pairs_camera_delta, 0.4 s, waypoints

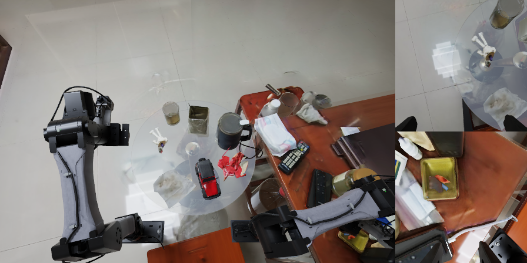R 466 293 639, 27 68 68, -70 62 -34, 40. L -280 12 673, -1 5 100, 100 -1 1, 92. Camera 898, 2 -48 -87

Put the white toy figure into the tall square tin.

R: position x=-9 y=-4 z=+5 rotation rx=+1.6 ry=-3.7 rz=+1.3 grip=-1 | L: position x=+0 y=+0 z=+0
